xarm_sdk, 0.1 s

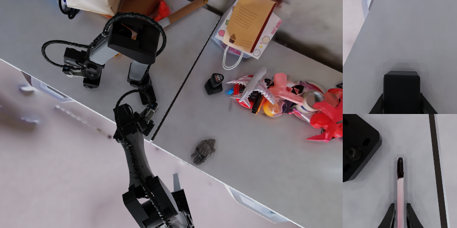R -26 139 15, 33 28 -90, 63 -78 -1, 18. L -241 387 25, -47 0 -88, 29 94 -15, 42. Camera 47 3 812, 5 16 -99, 96 -28 0
right.set_servo_cartesian([-25.8, 139.0, 14.6, -179.3, -25.6, 38.4])
right.set_gripper_position(164)
left.set_servo_cartesian([-241.2, 386.9, 25.0, -170.2, -26.2, 158.5])
left.set_gripper_position(384)

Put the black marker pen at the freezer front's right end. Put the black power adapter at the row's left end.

right.set_servo_cartesian([-26.6, 139.4, 19.9, -179.3, -25.5, 38.4])
right.set_gripper_position(232)
left.set_servo_cartesian([-241.2, 387.0, 25.1, -170.2, -26.2, 158.5])
left.set_gripper_position(0)
